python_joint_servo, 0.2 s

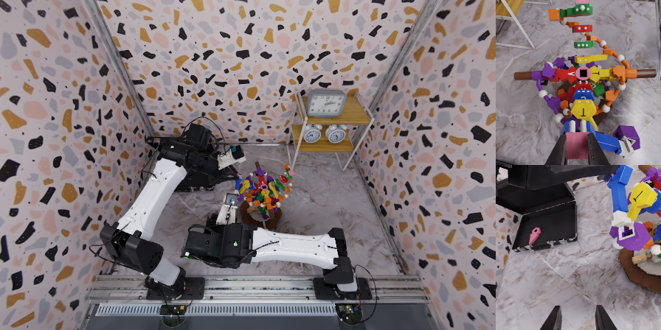R joints 86 117 121 -70 55 85, 166 134 264, 83 15 -54, -2 -95 -30, 27. L joints -20 90 100 -70 37 50, 297 94 307, 18 -71 -68, -98 -20 -5, 19. Camera -129 62 879, 64 -2 -77, 0 -100 2
right.servo_j([1.496, 2.049, 2.105, -1.227, 0.952, 1.478])
right.gripper.move(0.027)
left.servo_j([-0.343, 1.570, 1.739, -1.218, 0.646, 0.880])
left.gripper.move(0.019)

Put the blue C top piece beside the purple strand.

right.gripper.move(0.028)
left.servo_j([-0.341, 1.583, 1.738, -1.257, 0.656, 0.904])
left.gripper.move(0.000)
